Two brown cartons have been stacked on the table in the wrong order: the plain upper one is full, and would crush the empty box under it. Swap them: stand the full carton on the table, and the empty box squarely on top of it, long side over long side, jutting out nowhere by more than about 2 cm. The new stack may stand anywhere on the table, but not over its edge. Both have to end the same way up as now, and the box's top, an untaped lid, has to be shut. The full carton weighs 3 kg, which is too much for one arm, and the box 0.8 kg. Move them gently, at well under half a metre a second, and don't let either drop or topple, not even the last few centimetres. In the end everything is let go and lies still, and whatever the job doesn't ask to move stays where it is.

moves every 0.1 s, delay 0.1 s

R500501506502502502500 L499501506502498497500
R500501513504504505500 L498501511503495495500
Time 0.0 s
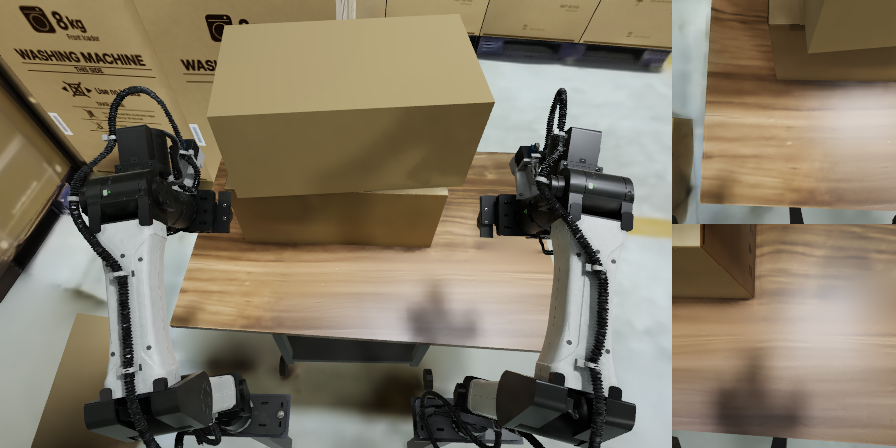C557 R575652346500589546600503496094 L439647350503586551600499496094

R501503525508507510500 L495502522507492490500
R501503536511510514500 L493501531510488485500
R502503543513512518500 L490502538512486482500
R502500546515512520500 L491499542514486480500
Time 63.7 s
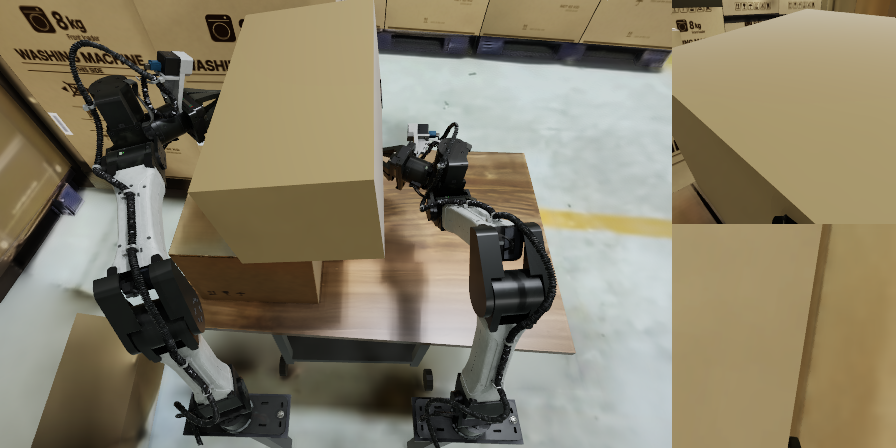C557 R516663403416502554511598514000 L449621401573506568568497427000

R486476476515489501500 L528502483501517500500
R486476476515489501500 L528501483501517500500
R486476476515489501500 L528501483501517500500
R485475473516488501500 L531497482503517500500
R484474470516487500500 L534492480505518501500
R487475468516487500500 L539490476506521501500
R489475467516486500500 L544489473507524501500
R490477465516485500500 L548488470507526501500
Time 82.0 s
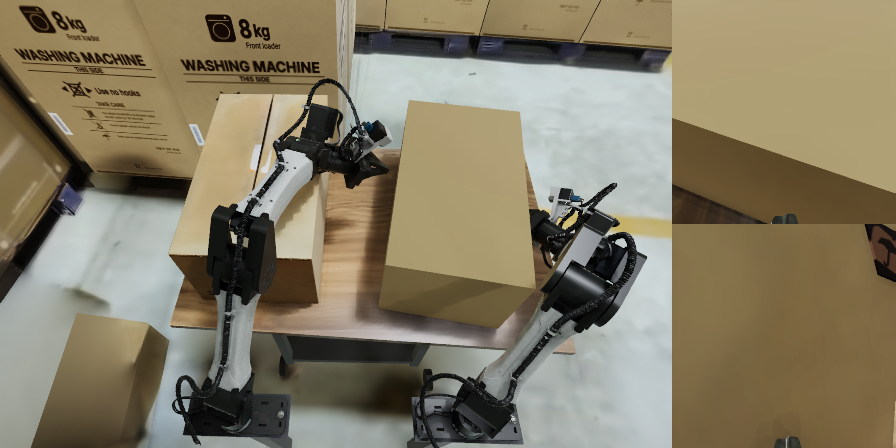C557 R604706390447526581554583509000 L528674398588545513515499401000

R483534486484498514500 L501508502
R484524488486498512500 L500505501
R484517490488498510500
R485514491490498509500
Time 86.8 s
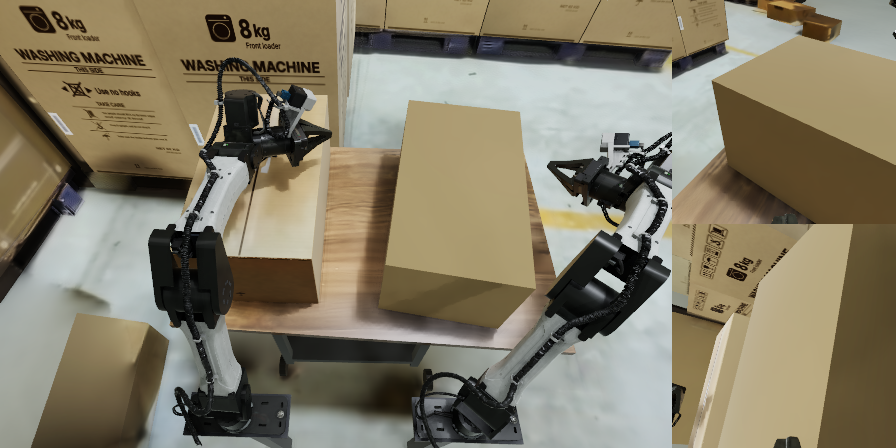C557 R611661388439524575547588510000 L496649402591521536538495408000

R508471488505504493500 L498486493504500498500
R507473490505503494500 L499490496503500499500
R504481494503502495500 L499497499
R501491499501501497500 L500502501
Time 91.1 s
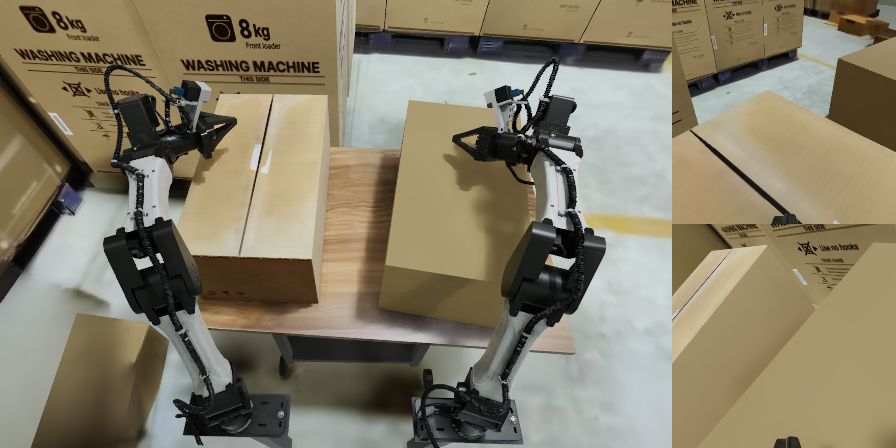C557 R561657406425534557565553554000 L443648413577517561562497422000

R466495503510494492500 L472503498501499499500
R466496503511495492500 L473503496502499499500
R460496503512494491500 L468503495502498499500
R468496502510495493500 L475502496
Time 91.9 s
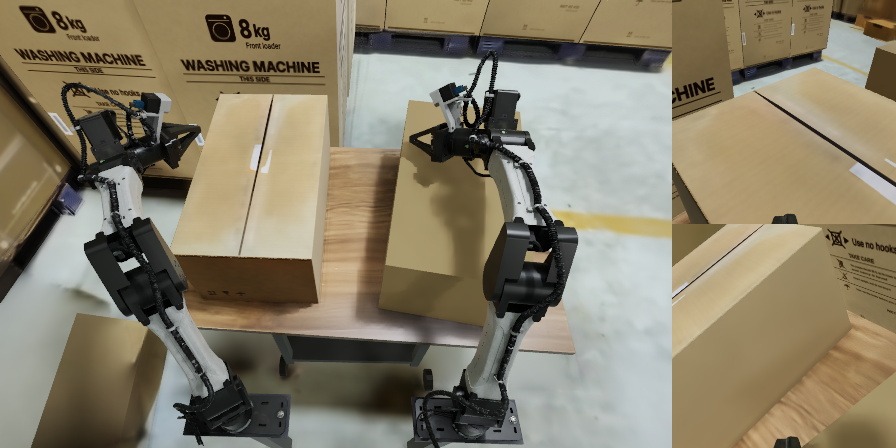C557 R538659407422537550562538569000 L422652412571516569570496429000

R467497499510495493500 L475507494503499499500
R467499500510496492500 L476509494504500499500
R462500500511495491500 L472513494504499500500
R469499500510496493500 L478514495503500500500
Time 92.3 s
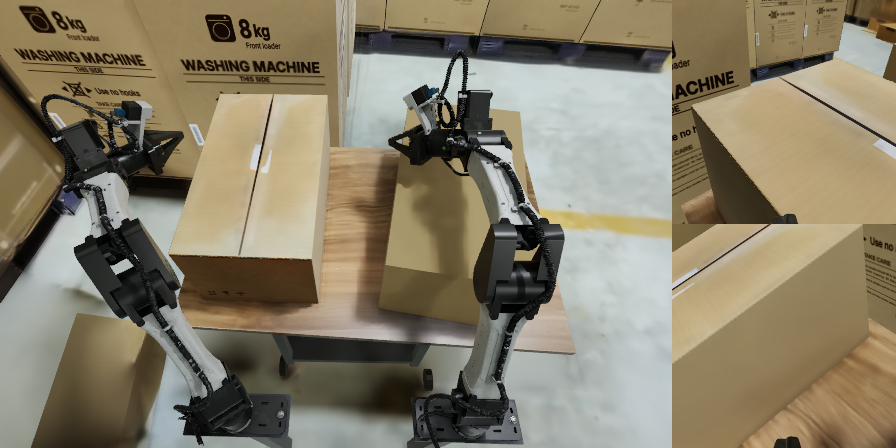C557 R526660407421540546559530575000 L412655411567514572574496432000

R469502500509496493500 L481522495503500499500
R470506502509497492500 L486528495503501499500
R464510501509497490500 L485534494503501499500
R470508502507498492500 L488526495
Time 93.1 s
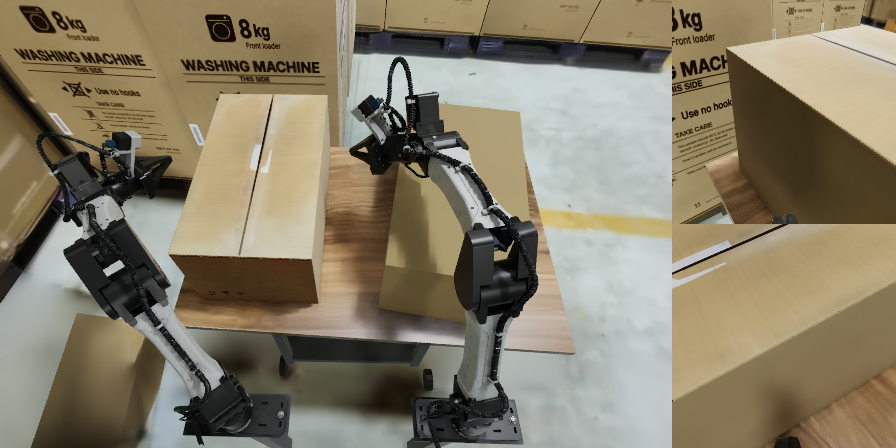C557 R505664403423548542553512584000 L402672408563514576577495437000

R477546501497499482500 L514540497503503501500
R487547500495500482500 L517538496503503501500
R495539502495502486500 L515526499504503501500
R498533502496502488500 L517520499504502501500
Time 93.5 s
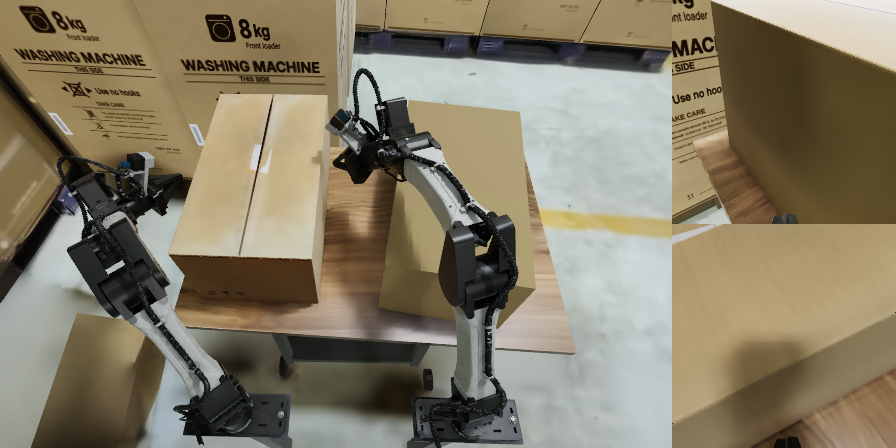C557 R497673402429560538551505586000 L404685406564513576577495437000

R498529501497501489500 L517516500503502501500
R497527500497500490500 L517516499
R496526500497500491500 L515514500
R497525500496500492500 L513514500
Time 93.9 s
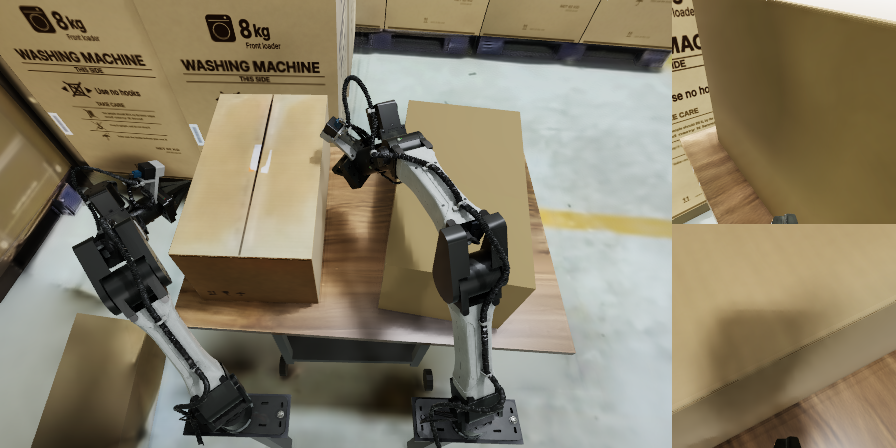C557 R496678402435567537551502586000 L408689405564512576576497435000

R498521501497501494500 L510511501
R498519501497501495500 L510511501
R497519500497501495500 L511510501
R496520500497500495500 L513512500
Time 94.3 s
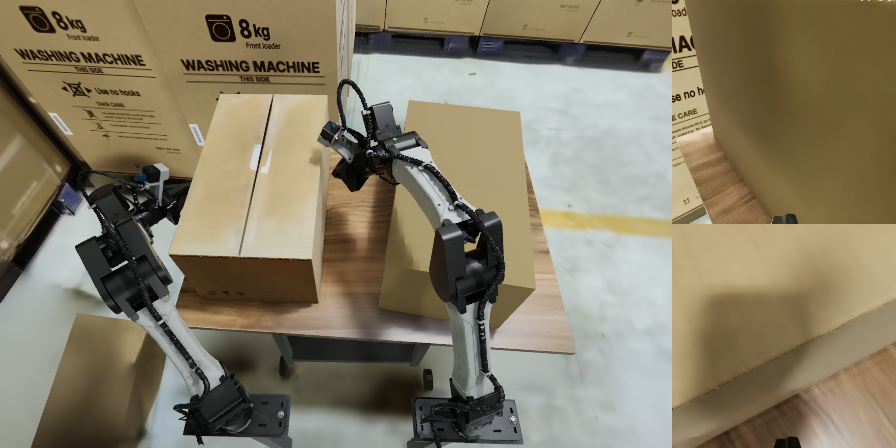C557 R496681401438570536551501586000 L409691405564512576576498435000

R495521500497500495500 L514512500
R496520500498500496500 L513511501
R498517501498500496500 L510508501
R498515501498501497500 L507507501
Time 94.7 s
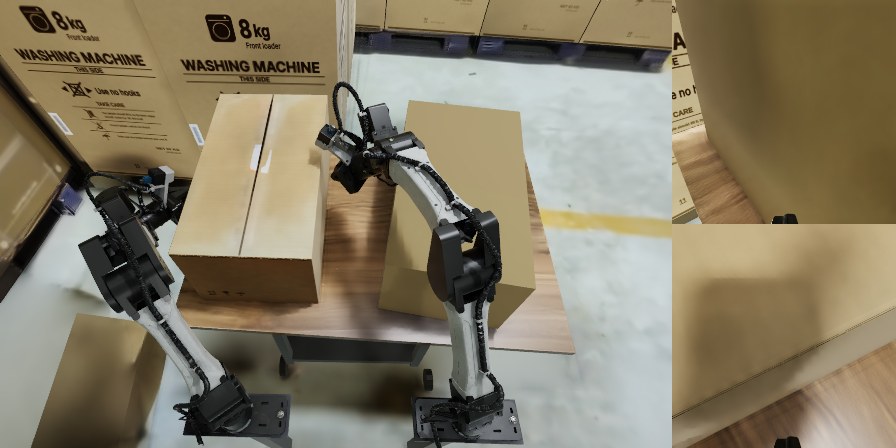C557 R496683401440572535551500586000 L412693404565512575576498435000

R498515501498501498500 L506507500
R498515502 L506507500
R497514501 L506507500
R497514501 L506506500
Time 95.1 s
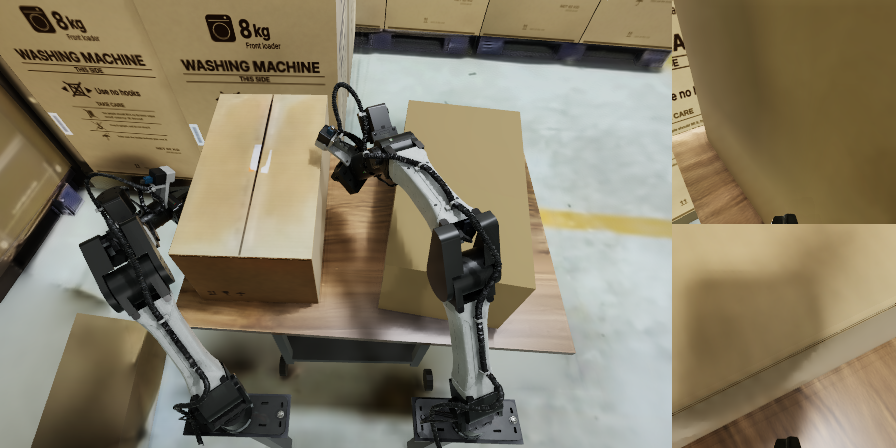C557 R496683401441573535551500586000 L412693404564512576576498435000

R498511501 L504504501
R499507501 L502501501
R500503502
R500502502
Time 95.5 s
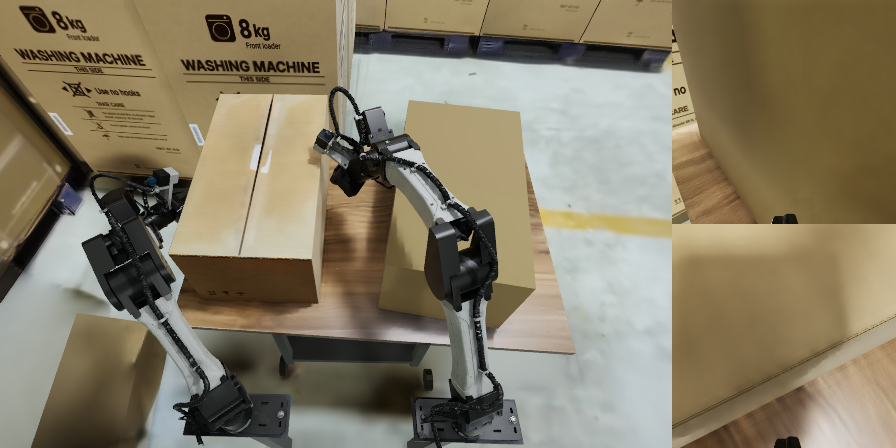C557 R495686400442574534551500586000 L413694405565512575576497435000

hold
hold
hold
hold
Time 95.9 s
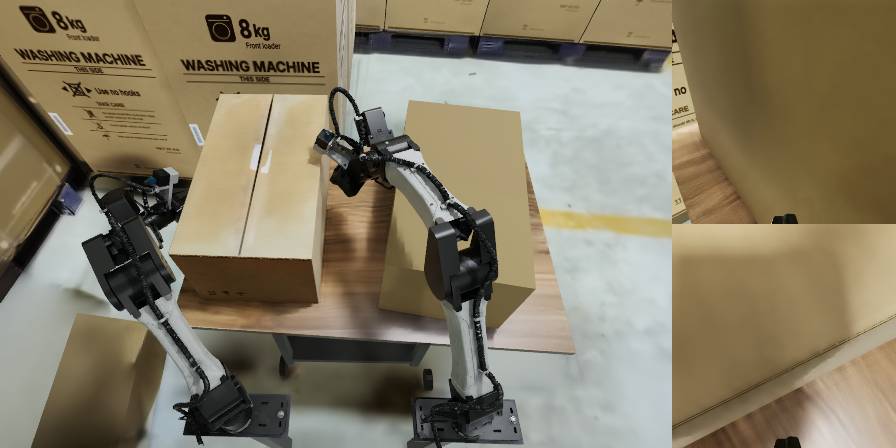C557 R495686401442574534551500586000 L413694405565512575576497435000

hold
R495500501 L503499501
R490499503 L507498502
R488497503 L509496502
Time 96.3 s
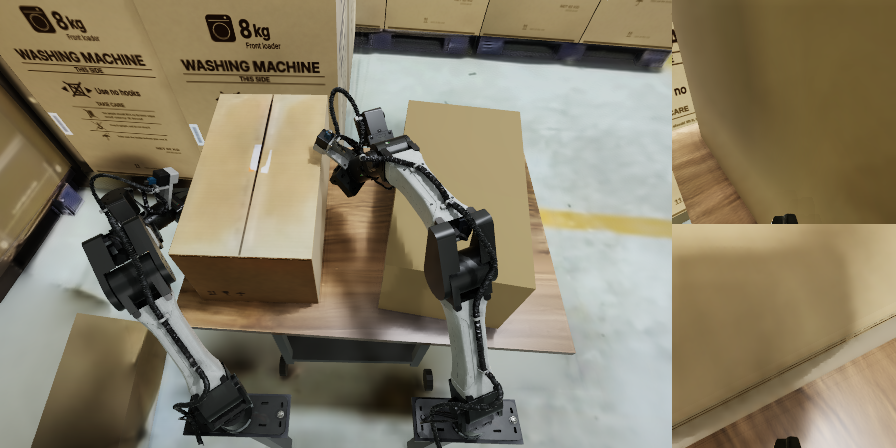C557 R495687401442574534551501586000 L414694405565512575576497435000

R487491503502499501500 L510495501
R490485502503499503500 L507491500
R494482502504500503500 L504487499
R495480503505500504500 L502482499
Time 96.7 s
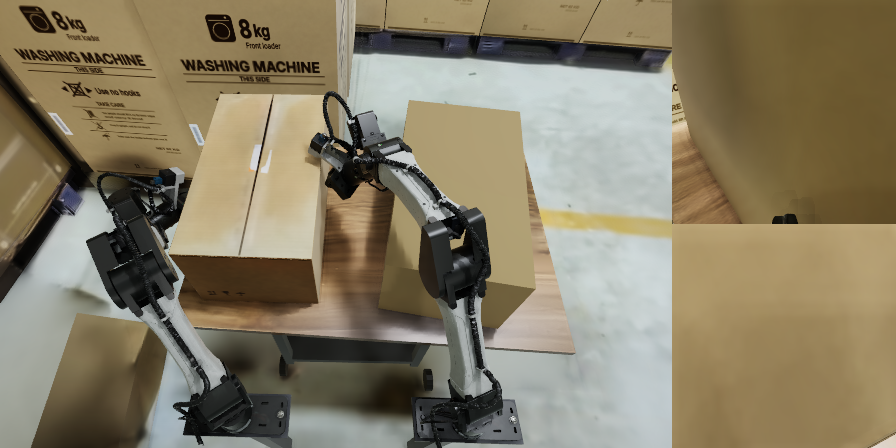C557 R492689401442575532551502586000 L416696405565513575576495435000

R495480502505500505500 L502478499503500501500
R495479501505499505500 L503474499503500502500
R494478499505499505500 L504471499503500502500
R494474498505499506500 L505468499504500502500
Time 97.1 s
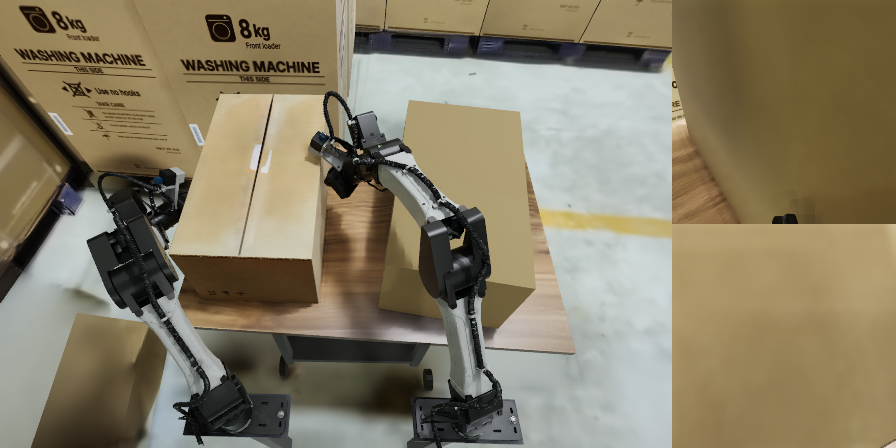C557 R491690402441573534552502585000 L417696405565513575576494435000

R493472497505499507500 L505467498503500502500
R493469497506498507500 L505469498
R493464496507498508500 L504470498
R492461496508497509500 L504471498
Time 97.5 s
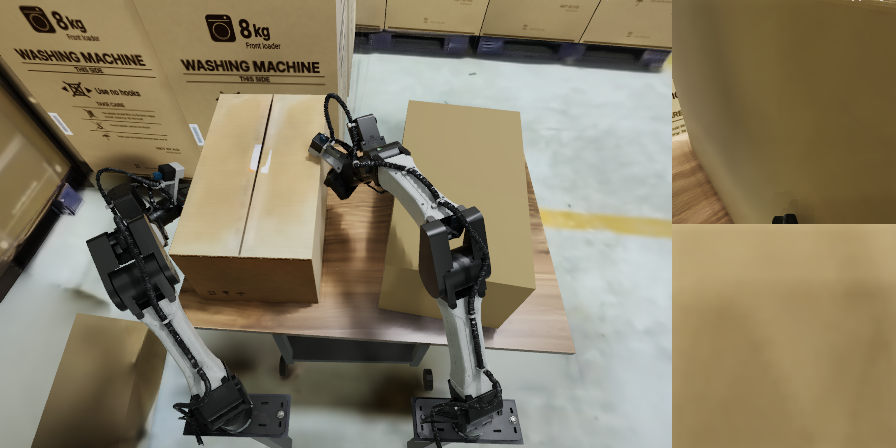C557 R491691403441573535553502585000 L418691406565512575576496435000

R492458495508497509500 L503471497
R491456496508497510500 L503470498
R491454496509497510500 L504469498
R491452496509496511500 L504467498
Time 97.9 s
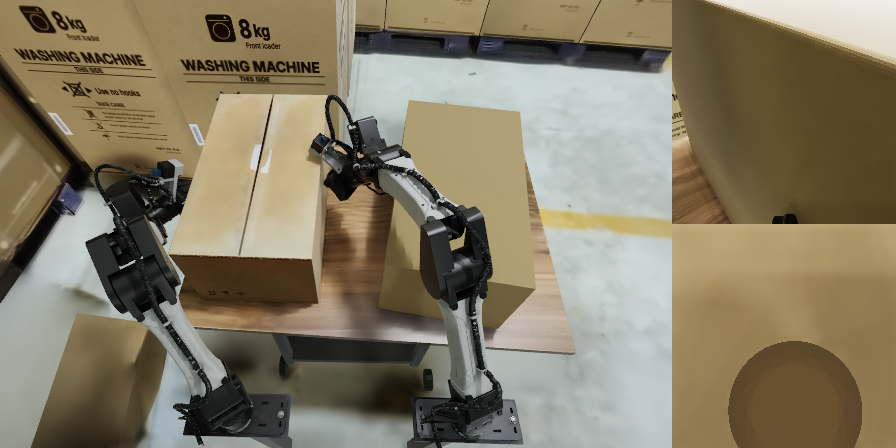C557 R491692403440571536554503584000 L418689405565513575576496435000

R491451496510496511500 L504467498
R490449496510496511500 L505466498
R490448496510496511500 L506465499503501501500
R490448496510495511500 L506467499503501501500
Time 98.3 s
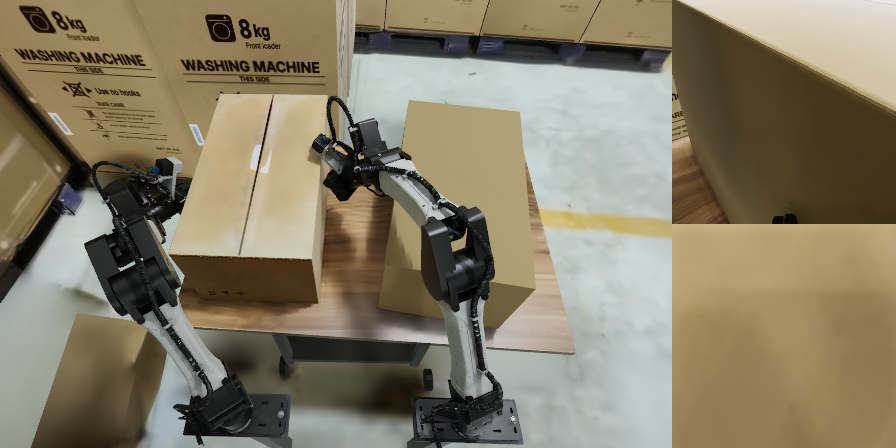C557 R491691403439570538555503584000 L418687405564513576577495436000

R490449496510495510500 L506469499504502502500
R490449496510495510500 L506471499504502502500
R490449496510495510500 L506472499504502502500
R491449496510495510500 L505472499504502502500
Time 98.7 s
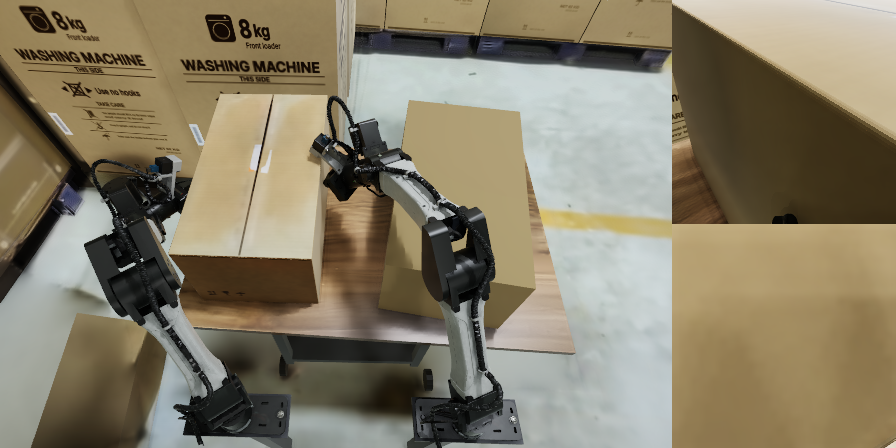C557 R491691403438569538555503583000 L418686405564513576577494436000

R490451496509495509500 L505472499504502502500
R489458497508495508500 L505473499504502502500
R489473497505495506500 L506477499504503502500
R490488498503496504500 L506488499502503500500
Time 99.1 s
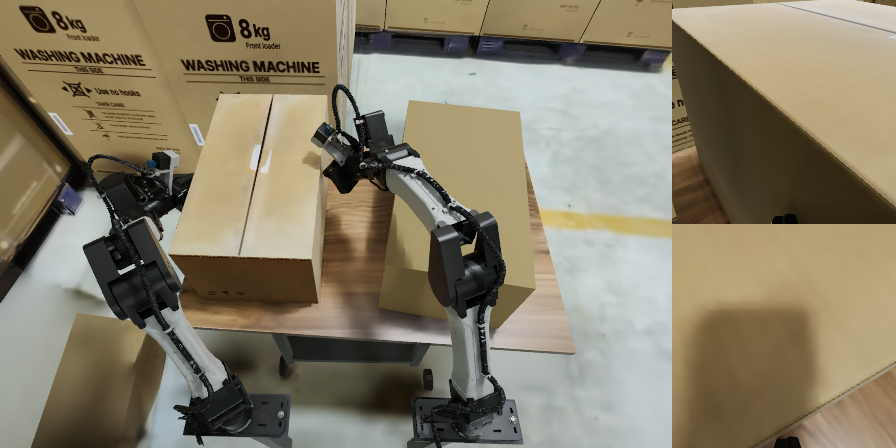C557 R491681402435563542554501584000 L418681405562513577578497437000

R491494499502497503500 L506498498500503499500
R493496500501498502500 L506504498499503499500
R494497500 L505504498499503499500
R494497500 L505504498499503499500
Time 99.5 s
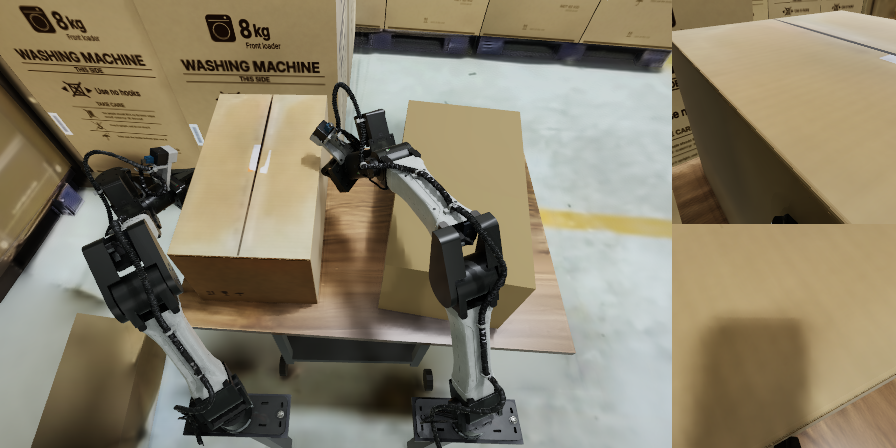C557 R490679402432561541552501585000 L418678406563512577578498437000

R495498500 L504504498
R495498500 L504504498
R496498500 L504504498
R496499500 L503504499
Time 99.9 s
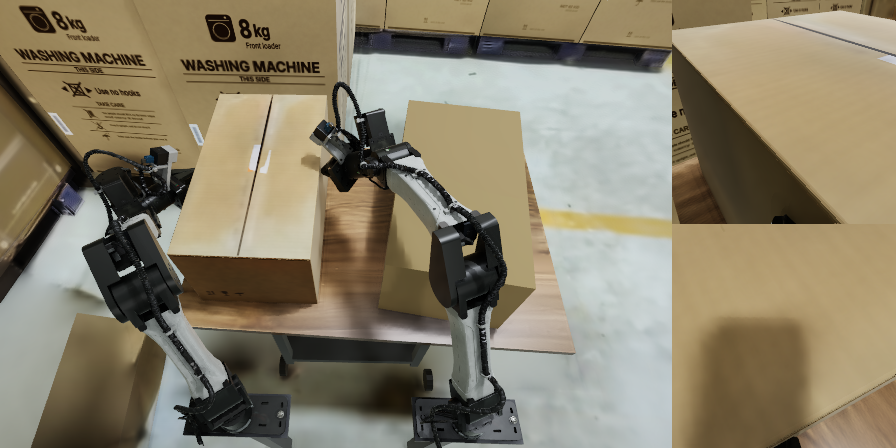C557 R490679402432561541552501585000 L418678406563512577577498437000

R489494498502497502500 L512496497503506500500
R483489496503495503500 L521488495505510500500
R478486494504494504500 L527481494507513501500
R473483493505492506500 L533475492509515501500
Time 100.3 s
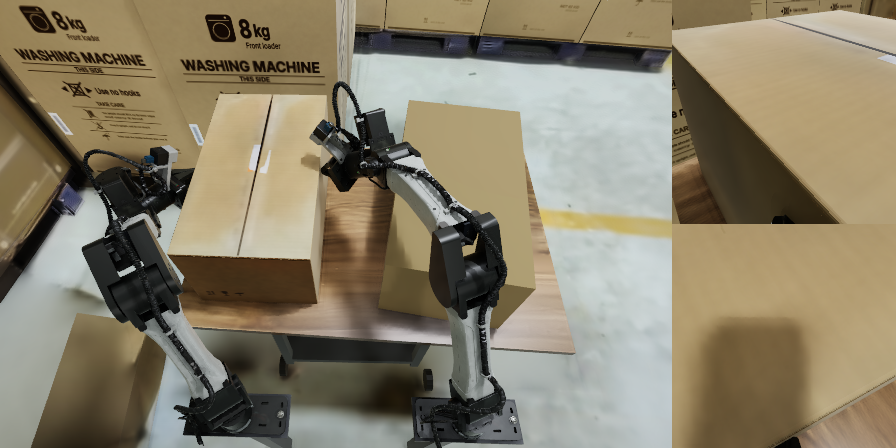C557 R490678402432561541552501585000 L418678405563512577577498437000

R477481492505492507500 L535471491510516501500
R481479493506493508500 L536467490510517501500
R483475492507493510500 L537461490512517501500
R485470491508493511500 L538455489513517502500
R486467489509492512500 L540450488514518502500
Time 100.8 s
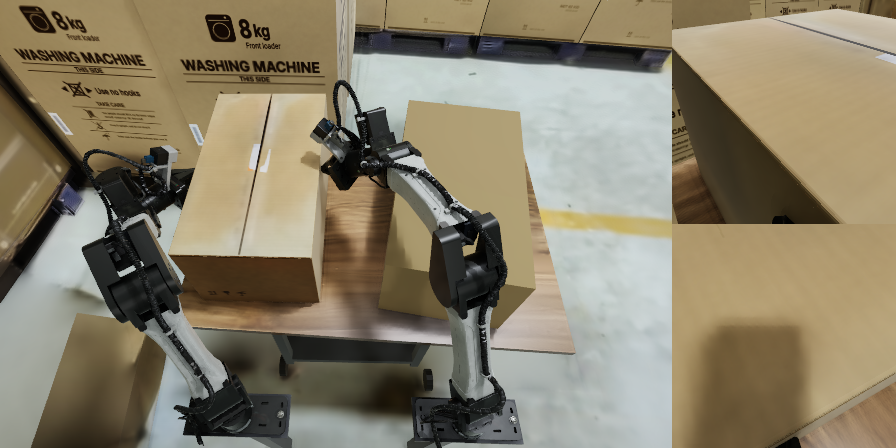C557 R490678403431559542553501585000 L418678405564512576577497436000

R487464487509492513500 L541447487515519503500
R486463487509492513500 L540446488516518504500
R485464486509491513500 L538446489516517505500
R483469486508491510500 L535451491515515505500
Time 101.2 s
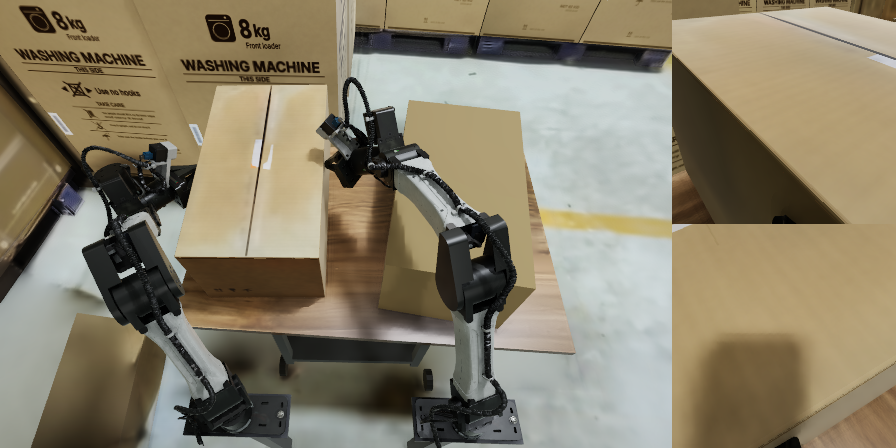C557 R492674403429554545553501585000 L421673404566510574575497434000

R481476485506491509500 L534455491515515505500
R480481485505491507500 L533460491514514504500
R480483484504491506500 L532462491513514504500
R480484483504491506500 L532463491513514505500
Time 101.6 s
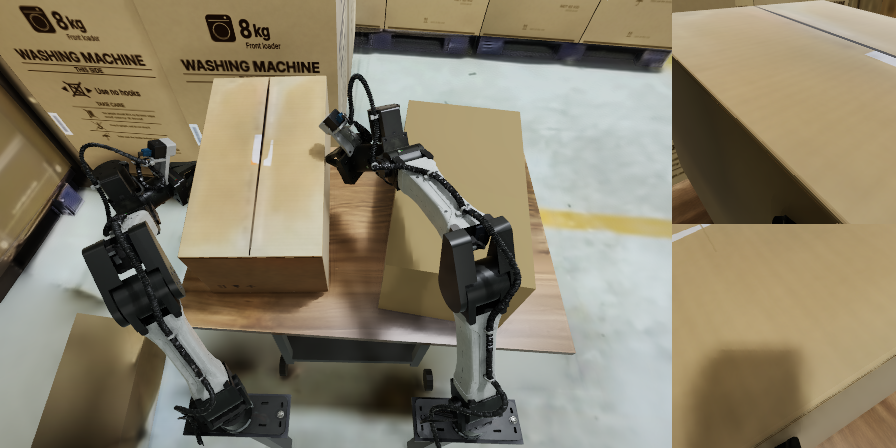C557 R492671404427550547553499585000 L421671404567509574574499433000

R480484483503491506500 L533464491513514505500
R480484483503491506500 L533464491513514505500
R480484483503491506500 L532464491513514505500
R481484484503491506500 L531465491513514505500
R482485484504491506500 L530465492513513505500
R484481484504492507500 L531461492513513505500
R486478483505492508500 L532457491513513504500
R488473483506492509500 L532451492513512505500
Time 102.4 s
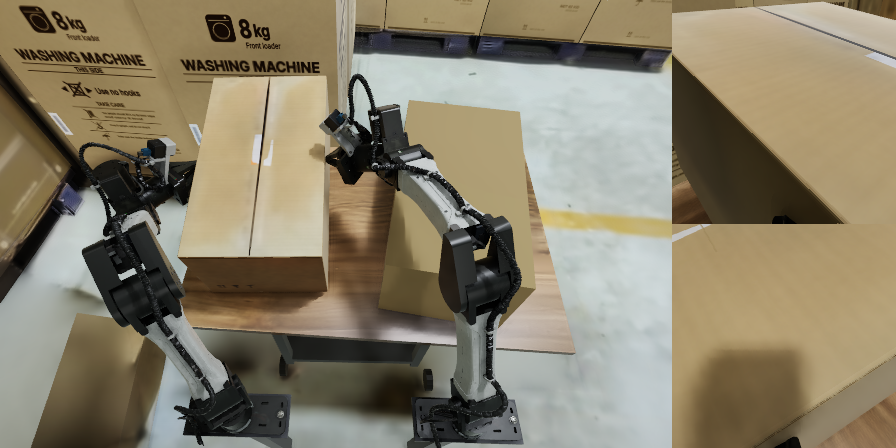C557 R492671404427550546553500585000 L421671404567508574574498433000

R490468483507493510500 L532445492515511505500
R491465484509493511500 L532443492515511505500
R492465485509493511500 L531444491513511504500
R491466485509493511500 L530445492514510505500
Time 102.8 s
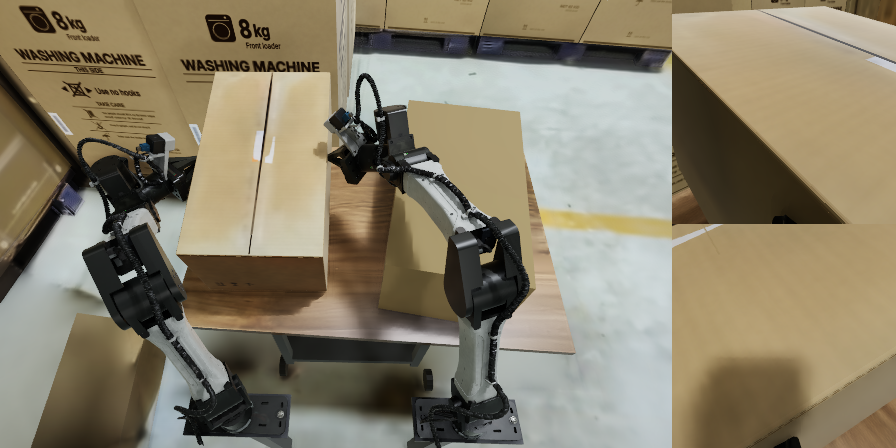C557 R494667403424545547553501585000 L423666404568507573574499432000

R492467486509493511500 L529446493514510505500
R492469485508494510500 L530447492513509505500
R493469485508494510500 L530447492513509504500
R493469486508494510500 L529446491512509504500
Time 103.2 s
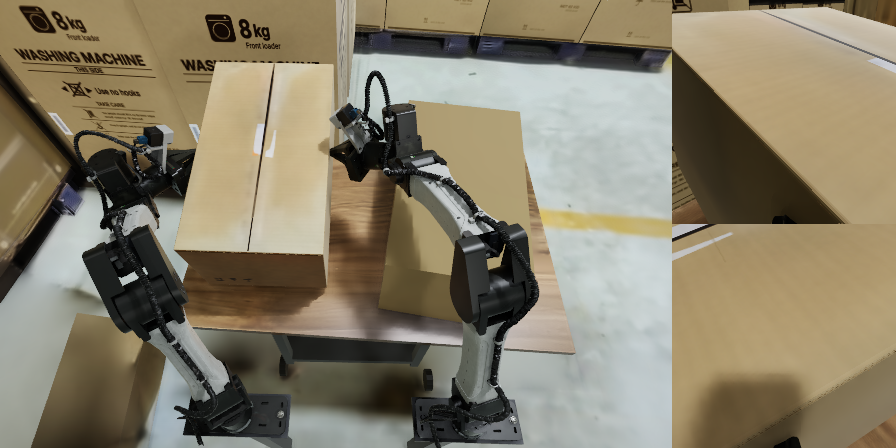C557 R495662402421538549553501585000 L424660404568505573573500432000

R494469486509494510500 L529446492512508504500
R494470486509494510500 L528446492513508504500
R495471486508495509500 L528447492512507504500
R495471486508495509500 L528448492511507504500
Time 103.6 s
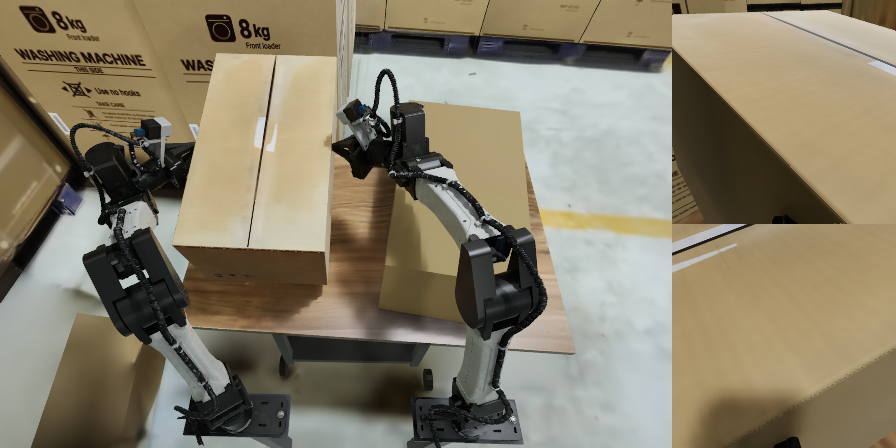C557 R496657401419530550552501585000 L426655404569504573573500431000

R496472486508496509500 L528446492511506504500
R496473487508496509500 L529446491511507503500
R497474488507496508500 L529447490511507503500
R497475488507496508500 L528447491511506503500
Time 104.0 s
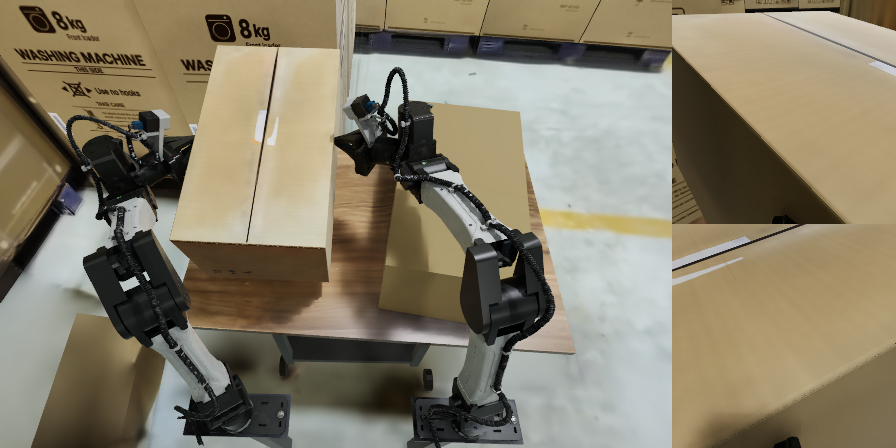C557 R498651400416522550552501585000 L427650404569503572572499431000

R498477488507497508500 L528446491512505503500
R499478488506497508500 L529445490512505503500
R499478489506497508500 L529444490512505504500
R500479490506498508500 L529442489513505504500
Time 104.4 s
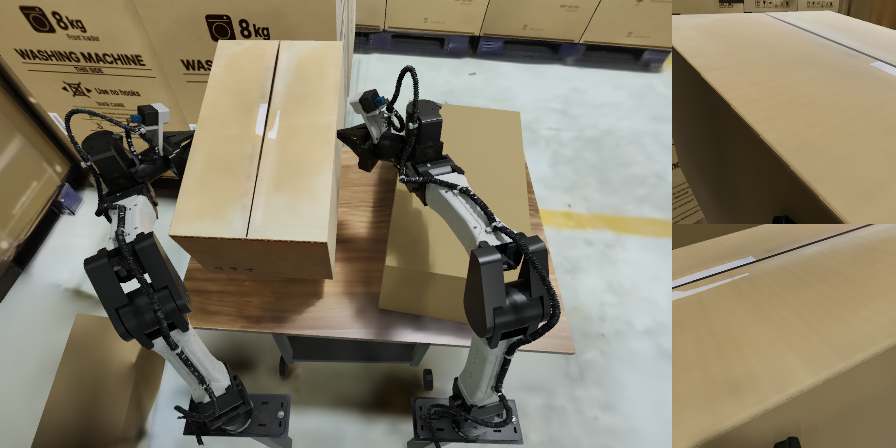C557 R499646399415514550551501586000 L429646404569502572572497431000

R500481491505498507500 L529442489513506504500
R500479491505499507500 L529442488513505504500
R501477492504499506500 L529442487513505504500
R502477492502499504500 L530442486513505504500
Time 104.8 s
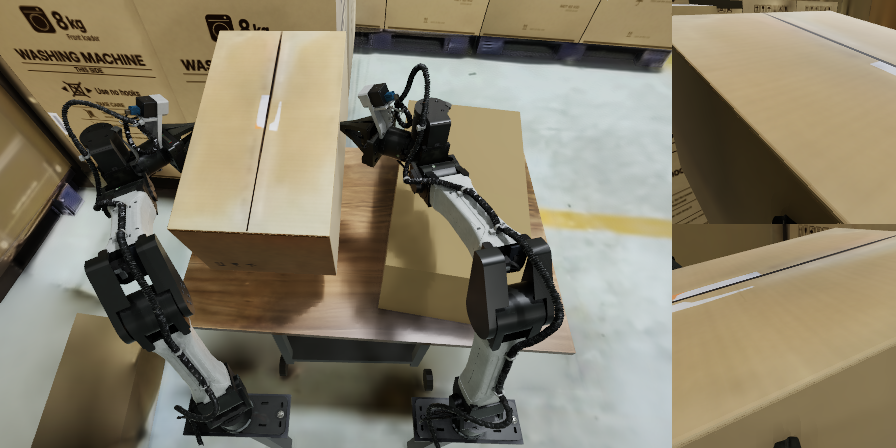C557 R501640399414505550550501587000 L430641404570501572572497430000

R502477492 L530441486513506504500
R502477492500500501500 L530441486513506505500
R502476493 L530441486513505505500
R503478492498500500500 L531442484513506505500
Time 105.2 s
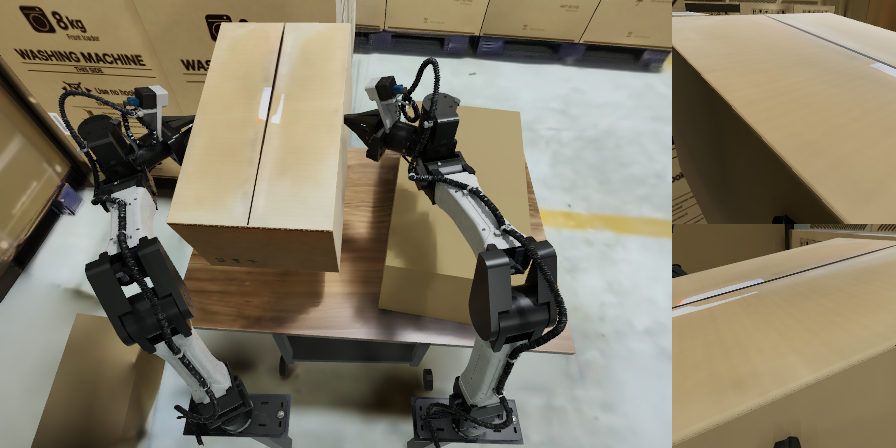C557 R503635398413502549549500587000 L432636404570500571571497430000

R503479493 L531443484513506505500
R503481493497500500500 L532444483513507505500
R503483493497500500500 L532445482513508504500
R504483493497501500500 L532444482513507504500
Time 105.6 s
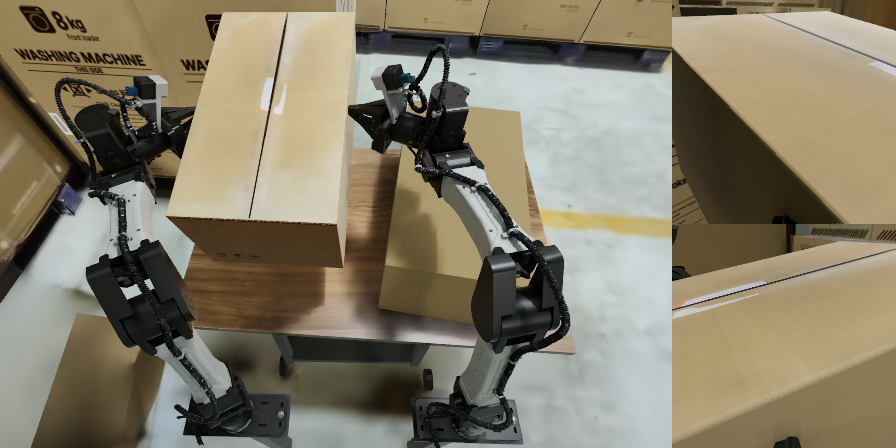C557 R505629398412501548548500588000 L435631403571500570570497429000

R504483492497501500500 L532443482513506505500
R505482492497501500500 L533441481513506505500
R505483493497501500500 L532441480514505505500
R506484494496501500500 L532443480514506505500
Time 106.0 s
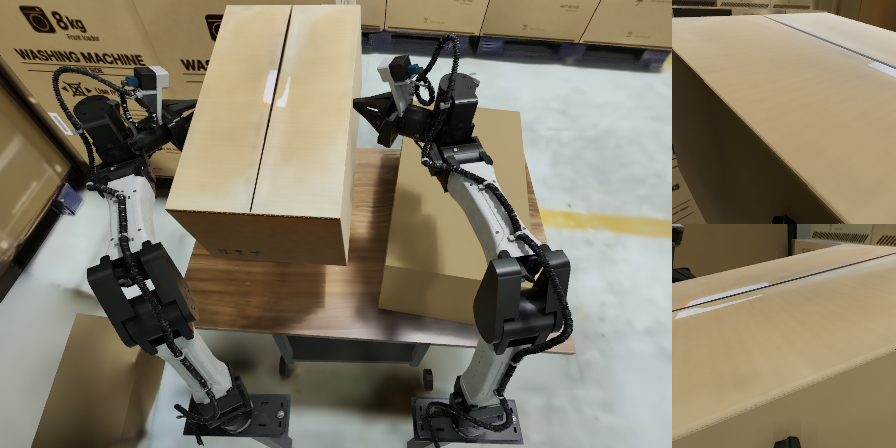C557 R507624397412501548548500588000 L437627403572500569569496428000

R506486494496501500500 L533445480514507505500
R506487494495501500500 L533444480514506505500
R506487494495501500500 L533444480514506504500
R506488495495501500500 L533445480513506504500
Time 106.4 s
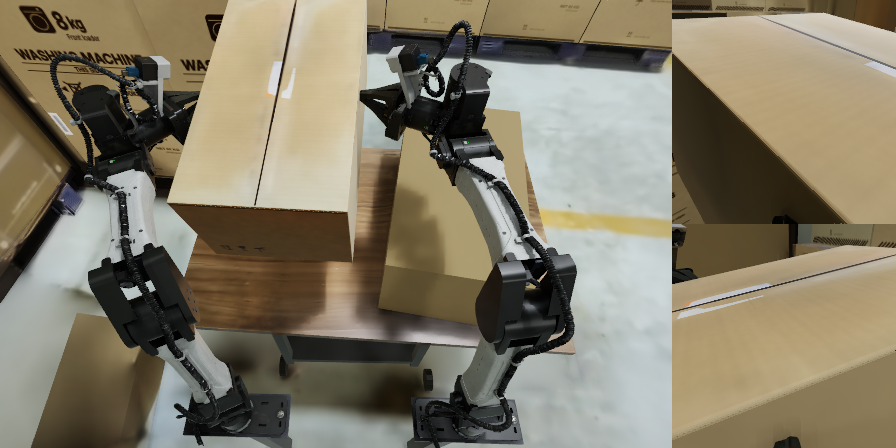C557 R510619396412501547547500588000 L440622403574500568568496426000

R506489495495501500500 L532446480513506504500
R505493496495501500500 L531447479514506504500
R503497497495501499500 L529450479514505504500
R502499498494502499500 L528452479514504504500
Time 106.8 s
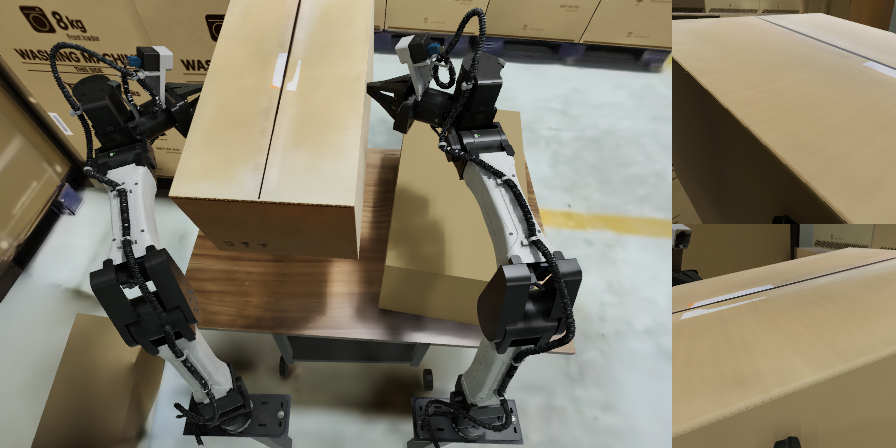C557 R513615395411500546546500589000 L443618402575499566566496425000

R501500499495502499500 L527451479514504504500
R500502500495502500500 L526451479515504505500
R499505501495502500500 L525452478515504505500
R498506501495503500500 L524454479515504505500
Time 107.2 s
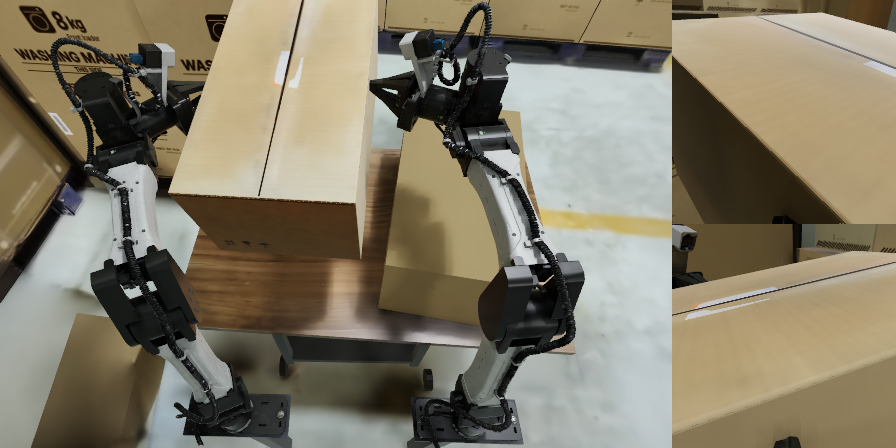C557 R514613394411500545545500589000 L444617402575500566566495425000

R498506502495503499500 L524455479515504505500
R498506502495503499500 L524455479516504505500
R498506502495503499500 L524455479516504505500
R498506502496503499500 L524455479517504505500
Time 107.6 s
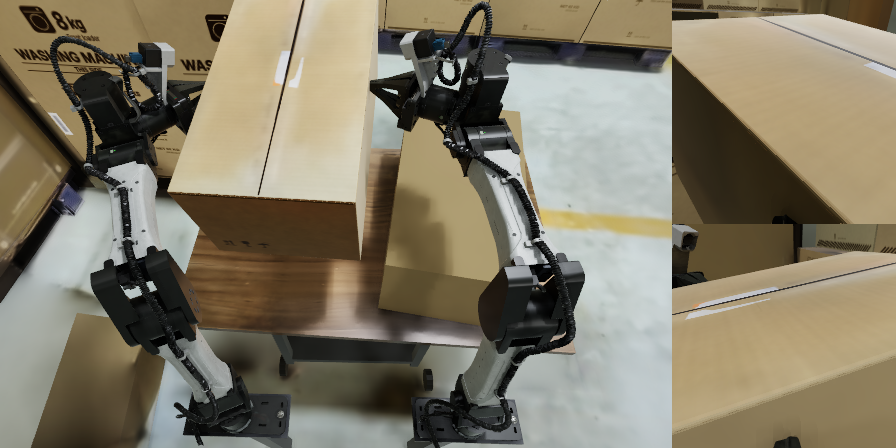C557 R514613394411501545545501589000 L444617402575500566566494425000

R498506502496503499500 L524455479517504505500
R498506502496503499500 L524455478517504505500
R498506502496503499500 L524455478517504506500
R501505503495503499500 L526453478517505505500
R503504504495503499500 L529451479516505505500
R506504506494503499500 L532448479516506505500
R509505508494503499500 L533446479516506505500
R509509510493503499500 L534448479516506504500
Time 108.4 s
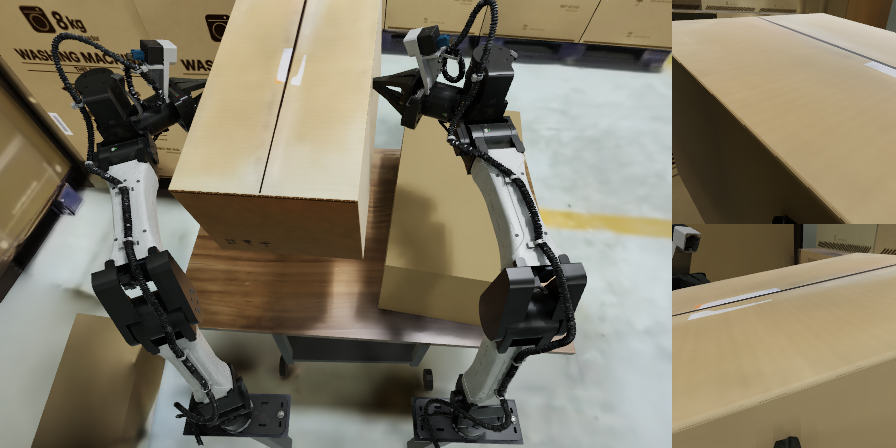C557 R516611394411500545545500589000 L446615402576500565565494424000

R509515513491502499500 L533452481514506503500
R509519515490502499500 L533454481513506503500
R510521517489502500500 L533453481514506503500
R513523517489502500500 L535456482514508503500
